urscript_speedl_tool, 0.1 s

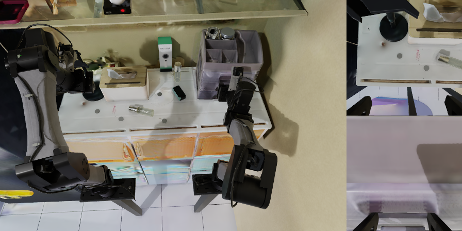R 233 642 553, 1 29 96, 100 1 -1, 63. L -317 529 433, -1 89 45, 100 -3 8, 92. Camera 779, 0 85 52, 100 0 0

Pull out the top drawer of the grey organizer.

speedl(in_tool([-0.044, -0.001, -0.116, -0.02, -0.05, 0.01]), a=5) # right
rq_move(0) # right
speedl(in_tool([0.000, 0.000, 0.000, 0.00, 0.00, 0.00]), a=5) # left
rq_move(0) # left
